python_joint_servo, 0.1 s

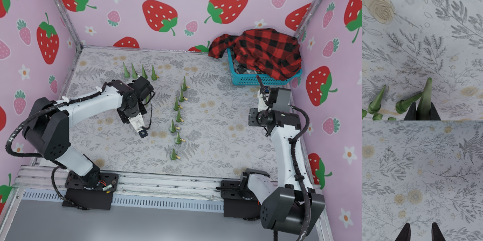R joints -7 55 46 -47 -4 -6, 259 -327 156, 56 0 -83, -1 -100 0, 22. L joints -34 89 61 -55 -12 113, 258 169 87, 22 11 -97, -54 84 -3, 13. Camera -186 -38 876, 49 1 -87, 6 -100 2
right.servo_j([-0.129, 0.963, 0.803, -0.812, -0.070, -0.105])
right.gripper.move(0.022)
left.servo_j([-0.601, 1.545, 1.070, -0.966, -0.218, 1.968])
left.gripper.move(0.013)

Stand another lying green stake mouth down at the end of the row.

right.gripper.move(0.023)
left.servo_j([-0.609, 1.526, 1.102, -0.996, -0.218, 1.983])
left.gripper.move(0.000)
